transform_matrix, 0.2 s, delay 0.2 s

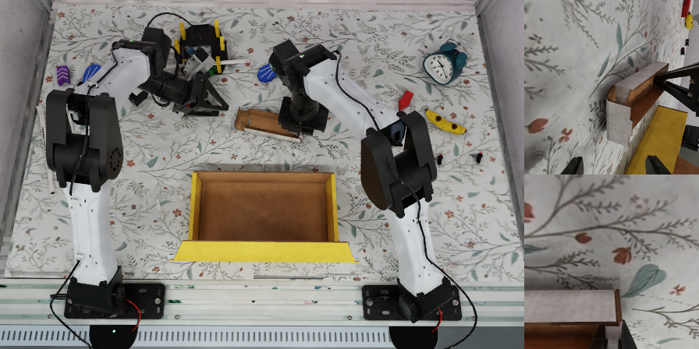R 378 -87 20, -7 -5 -100, -22 -97 6, 8. L 425 107 46, -12 -82 -55, -14 -54 83, 42. Camera -6 11 867, 31 -1 -95, 1 -100 1
right matrix: 0.974 -0.217 -0.072 0.378 -0.220 -0.974 -0.048 -0.087 -0.060 0.063 -0.996 0.020; gripper: 0.008
left matrix: 0.982 -0.143 -0.123 0.425 -0.182 -0.538 -0.823 0.107 0.051 0.831 -0.555 0.046; gripper: 0.042

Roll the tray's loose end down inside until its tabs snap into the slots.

right matrix: 0.974 -0.218 -0.059 0.382 -0.217 -0.976 0.014 -0.072 -0.060 -0.001 -0.998 0.022; gripper: 0.001
